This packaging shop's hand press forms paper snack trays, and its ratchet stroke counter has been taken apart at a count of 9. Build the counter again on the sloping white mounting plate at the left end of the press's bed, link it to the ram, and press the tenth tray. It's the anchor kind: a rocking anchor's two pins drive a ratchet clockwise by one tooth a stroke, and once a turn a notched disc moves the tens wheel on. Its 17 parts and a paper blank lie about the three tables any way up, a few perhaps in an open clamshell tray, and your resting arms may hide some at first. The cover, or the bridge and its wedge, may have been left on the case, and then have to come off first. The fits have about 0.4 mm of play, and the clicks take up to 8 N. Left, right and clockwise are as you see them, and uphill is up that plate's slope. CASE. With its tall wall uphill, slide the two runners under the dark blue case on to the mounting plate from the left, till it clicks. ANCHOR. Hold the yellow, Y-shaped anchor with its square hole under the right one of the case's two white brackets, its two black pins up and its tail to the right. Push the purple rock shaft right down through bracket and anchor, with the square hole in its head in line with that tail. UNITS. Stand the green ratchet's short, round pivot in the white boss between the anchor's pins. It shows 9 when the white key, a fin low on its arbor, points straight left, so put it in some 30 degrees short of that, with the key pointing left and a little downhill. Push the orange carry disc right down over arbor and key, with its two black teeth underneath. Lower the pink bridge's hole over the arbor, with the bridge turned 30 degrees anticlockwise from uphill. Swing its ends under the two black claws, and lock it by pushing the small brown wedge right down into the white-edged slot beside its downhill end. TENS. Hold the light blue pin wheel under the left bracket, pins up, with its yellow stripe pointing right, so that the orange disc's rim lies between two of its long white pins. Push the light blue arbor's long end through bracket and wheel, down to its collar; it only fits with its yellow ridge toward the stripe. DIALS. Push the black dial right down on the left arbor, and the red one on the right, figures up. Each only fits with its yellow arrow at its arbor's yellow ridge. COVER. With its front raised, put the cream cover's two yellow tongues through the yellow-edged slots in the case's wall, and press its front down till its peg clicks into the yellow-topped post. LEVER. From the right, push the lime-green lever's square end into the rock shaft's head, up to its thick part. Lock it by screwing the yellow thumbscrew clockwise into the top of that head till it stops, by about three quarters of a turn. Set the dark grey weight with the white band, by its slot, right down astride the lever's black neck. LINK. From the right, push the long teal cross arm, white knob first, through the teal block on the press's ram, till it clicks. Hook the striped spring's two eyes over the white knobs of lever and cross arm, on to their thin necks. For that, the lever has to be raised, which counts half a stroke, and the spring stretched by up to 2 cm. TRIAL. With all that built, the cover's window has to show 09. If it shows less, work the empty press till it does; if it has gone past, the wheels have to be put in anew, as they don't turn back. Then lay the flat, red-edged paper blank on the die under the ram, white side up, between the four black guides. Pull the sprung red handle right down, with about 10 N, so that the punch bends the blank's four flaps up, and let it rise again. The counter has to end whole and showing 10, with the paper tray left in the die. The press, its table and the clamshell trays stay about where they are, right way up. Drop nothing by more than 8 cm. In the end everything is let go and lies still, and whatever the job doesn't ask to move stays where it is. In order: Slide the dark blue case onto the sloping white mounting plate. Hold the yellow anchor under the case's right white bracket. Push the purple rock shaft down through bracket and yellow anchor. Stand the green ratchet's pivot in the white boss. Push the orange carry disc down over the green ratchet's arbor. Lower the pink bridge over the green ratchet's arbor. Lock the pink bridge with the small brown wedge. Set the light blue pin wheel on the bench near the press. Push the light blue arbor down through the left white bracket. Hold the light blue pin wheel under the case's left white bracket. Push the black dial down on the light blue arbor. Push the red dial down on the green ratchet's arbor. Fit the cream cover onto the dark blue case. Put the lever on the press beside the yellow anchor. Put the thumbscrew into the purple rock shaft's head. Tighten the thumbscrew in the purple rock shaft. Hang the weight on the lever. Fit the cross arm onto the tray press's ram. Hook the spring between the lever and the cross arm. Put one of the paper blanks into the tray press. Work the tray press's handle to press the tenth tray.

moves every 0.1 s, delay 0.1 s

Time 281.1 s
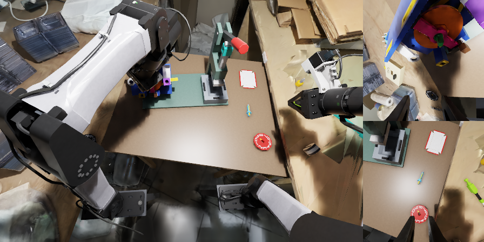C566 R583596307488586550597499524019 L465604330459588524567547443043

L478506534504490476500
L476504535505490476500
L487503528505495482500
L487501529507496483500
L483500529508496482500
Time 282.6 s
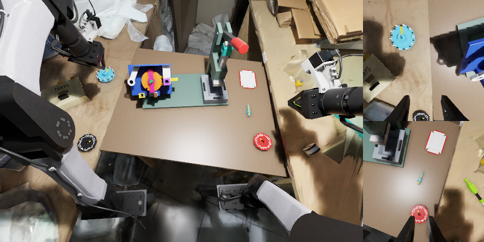C566 R583596307488586550597499524019 L430603346498596527598508481043

L465492529515497492500
L470499531514498494500
L477504533513500496500
L484511536511502498500
L488515537510502500500
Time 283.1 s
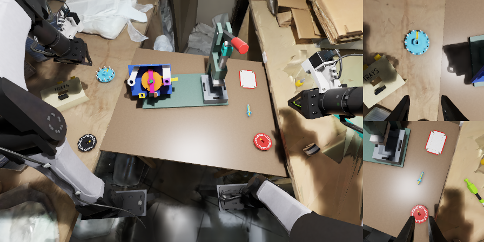C566 R583596307488586550597499524019 L418605350502594533600501491043

L490517537509502500500
L490517535509502501500
L490516534509502501500
L491515532509502501500
L491516530509502500500
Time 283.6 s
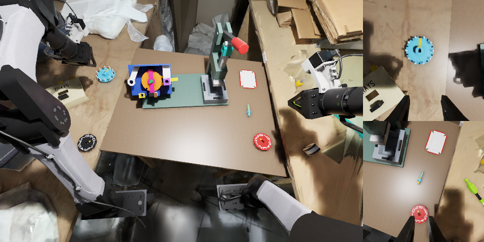C566 R583596307488586550597499524019 L416614357502594534600501491043

L492516529508502500500
L493517527508502500500
L493518525507502500500
L494516524507502500500
L495517522506502500500
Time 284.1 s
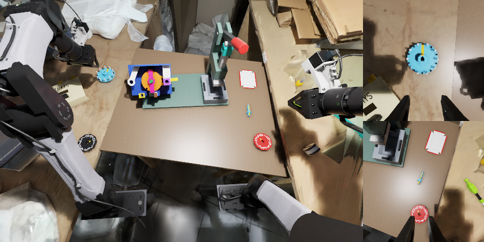C566 R583596307488586550597499524019 L414620362502593536600502491043

L495517520505502500500
L495516519505502499500
L495512517506502500500
L496509517506502500500
L496509517506502500500
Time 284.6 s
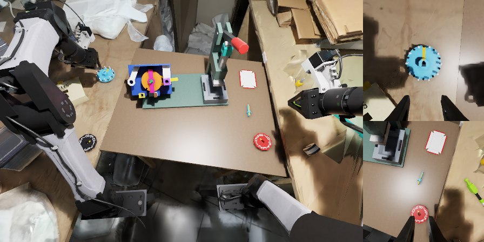C566 R583596307488586550597499524019 L413625364502594535600501491043

L497509515505502499500
L496510514505502499500
L497509514505502499500
L498507513505502499500
L498508511504502499500
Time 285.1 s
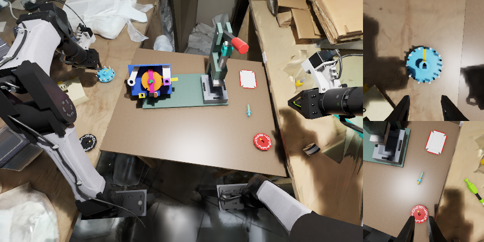C566 R583596307488586550597499524019 L413626365502594535600501491043

L498508511504502499500
L498507511504502499500
L498507511504502499500
L498507511504502499500
L498506511505502499500
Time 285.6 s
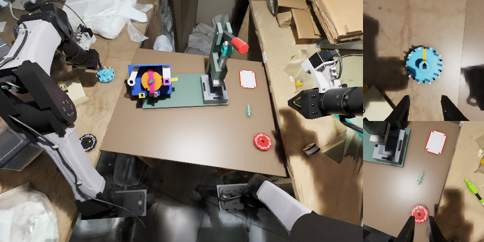C566 R583596307488586550597499524019 L413627365502594535600501491043

L499505510504502499500
L499503507504502499500
L498502504
L498501502
hold
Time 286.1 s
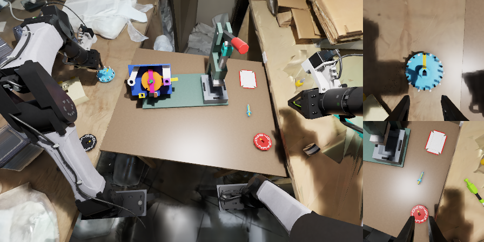C566 R583596307488586550597499524019 L413629368504592538599501489043

hold
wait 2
L500501503501500501500
L499503507502499501500
L500509509
L500515510502500500500
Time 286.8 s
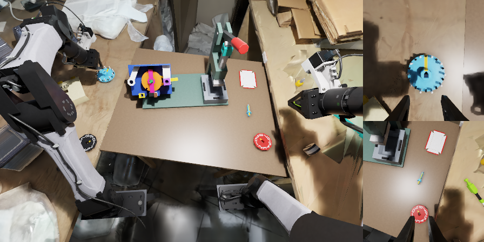C566 R583596307488586550597499524019 L412629369503592540599501489043

L501520508
L502522507
L503520507
L503518507500499500500
L502516507
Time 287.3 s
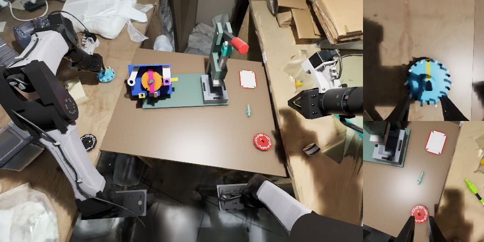C566 R583596307488586550597499524019 L412636371504591540599501489043

L502514506
L502510504
L503508503
L504508503
L504509503
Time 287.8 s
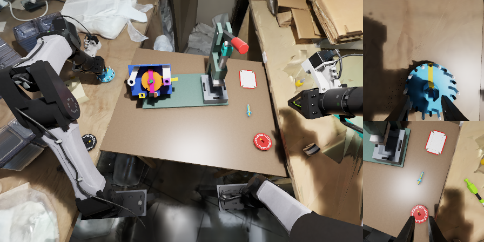C566 R583596307488586550597499524019 L411640373503591541599501489043

L505510502498499500500
L505510502
L506509500
L506505500498500500500
L506501500
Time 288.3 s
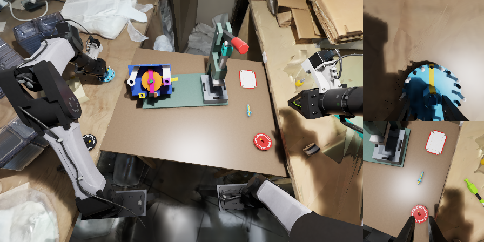C566 R583596307488586550597499524019 L411644373504592539599501489043

L506501500
L506500500
L506500500
L506500500
L506500500
L505500500
L504500500
hold
L498500499
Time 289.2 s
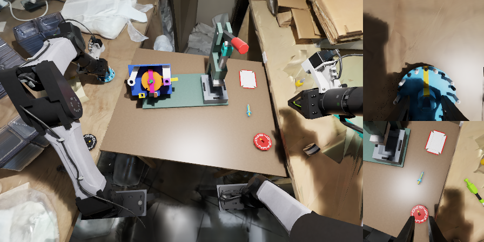C566 R583596307488586550597499524019 L413644373505592539599501487043

L498500499
L498499499
L498498499
L498498499
L498499499
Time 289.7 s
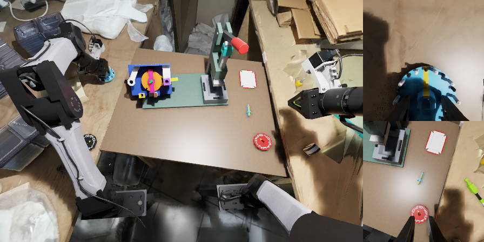C566 R583596307488586550597499524019 L413644374504592539599500488043

hold
hold
hold
hold
L499500499500500500460
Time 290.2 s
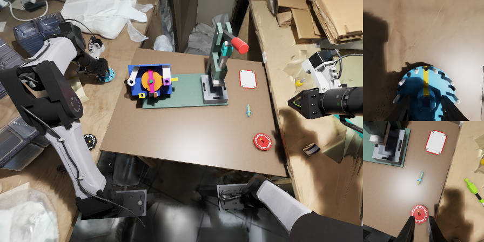C566 R583596307488586550597499524019 L413644373504592539599500488043

L500500500500500500460
L500500500500500500479
L499500500500500500480
L499500500500500500479
L501499495498500499490
L502498491496500499490
L502488491496500499490
L502479492497500499490
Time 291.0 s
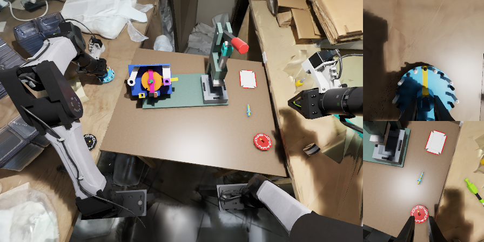C566 R583596307488586550597499524019 L414644372505593537599500488022

L500473500501500500490
L498473506504500501490
L499481505503500501490
L499487503
L500493500
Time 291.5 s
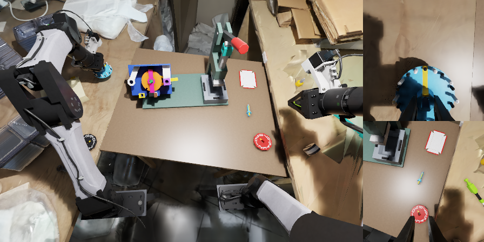C566 R583596307488586550597499524019 L413637373504592538599500488022

L500496499
L500496499
L500496500
L500496500
L500496500
L500496500
L500496500
L500496500
L500496500
L500496500
L500496500
L500497500
L500497500
L500497500
L500497500
L500497500
L500497500
L500497500
L500497500
L500497500
L500497500
L500497500
R505502504501503499510 L504496494499496499490
R509503509503506498510 L507494487497493498490
R510509513503508497505 L515488477495489496490
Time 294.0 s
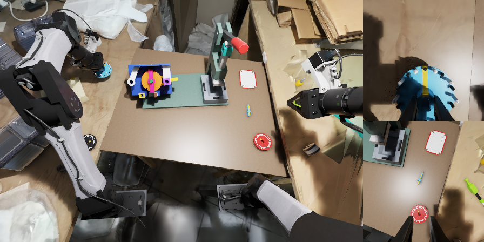C566 R583596307489586550597499524026 L413636372504593537600500490022

R510516515503510497500 L523483472494488495490
R508514514502509497500 L524486476494490495490
R506513514503509497500 L526487474494491496490
R506512514504509497500 L526491470494490496490
R504517513504509497500 L528494462492489495490
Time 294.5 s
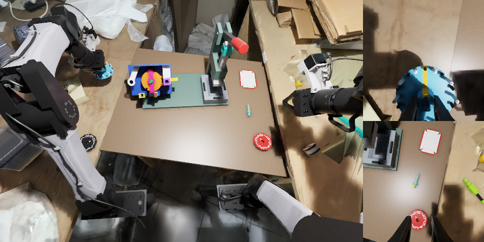C566 R584602311493586551599498516028 L420629364504594534600495502022

R505511510503508497500 L520495472494492497490
R504509511504508497500 L519493474495492497490
R503510511504508497500 L519495470494491497490
R501515510504508497500 L522497462492491497490
R500516509504508498500 L524496460492491497490
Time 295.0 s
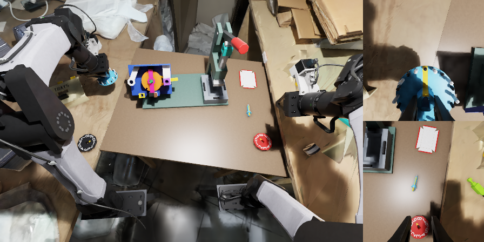C566 R583609313496586551599498510028 L428624352505596529599491513022

R501514510505508497500 L523495459493491498490
R502512510505508497500 L520498460493491498490
R501512510505508497500 L518500459492490498490
R501512509505508498500 L518502457492490499490
R501510508505508498500 L516504460492491499490
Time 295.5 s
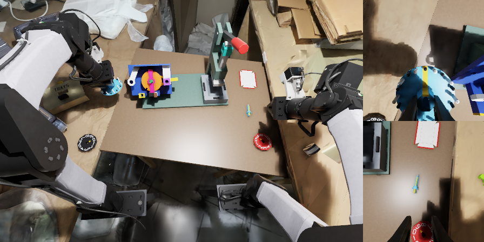C566 R581617314499586551600499505028 L437620337505597524597489524022

R501510508505508498500 L515505458492491499490
R500510508506508497500 L513506458492491499490
R501508507505507497500 L511507462493492500490
R501508507505507498500 L511508460492492500490
R501507507506507498500 L511509458492491500490
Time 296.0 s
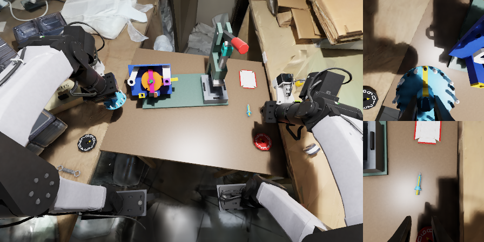C566 R579624315500586552600500500028 L443619322504598520593489534022

R501507506505506498500 L508510463492492500490
R500507505505506498500 L507511461492492501490
R501506506506507497500 L507512459492491501490
R501504505505506497500 L506512465492493501490
R501505504505506498500 L506511469494492502490
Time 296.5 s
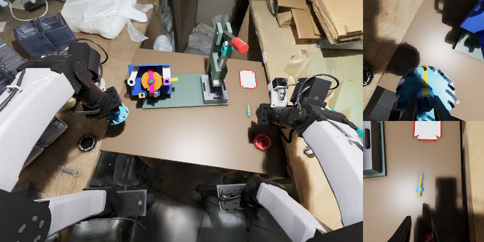C566 R577629315502585552600501496028 L446621308504599516590490543022

R502504505505506498500 L506513474496491503490
R500506504505506498500 L511518475497492505490
R499506503505505498500 L515518483499492507490
R500504503505505498500 L522518493501494508490
R502502503504504498500 L526519502504495509490
